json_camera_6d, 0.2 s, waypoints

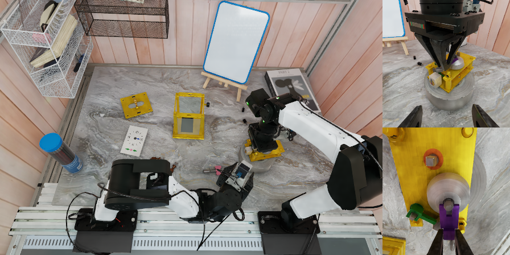R 233 72 820, -1 53 85, 20 83 -52, 11. L 176 142 769, 58 -57 58, 80 51 -31, 56. Camera 839, 2 -54 -84
{"right": {"position": [0.233, 0.072, 0.820], "rotation": [0.980, -0.167, 0.112, 0.200, 0.833, -0.516], "gripper": 0.011}, "left": {"position": [0.176, 0.142, 0.769], "rotation": [0.120, -0.640, -0.759, 0.803, 0.512, -0.305], "gripper": 0.056}}

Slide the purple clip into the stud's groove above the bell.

{"right": {"position": [0.234, 0.070, 0.820], "rotation": [0.980, -0.158, 0.124, 0.199, 0.837, -0.509], "gripper": 0.000}, "left": {"position": [0.176, 0.142, 0.769], "rotation": [0.119, -0.644, -0.756, 0.805, 0.508, -0.306], "gripper": 0.057}}
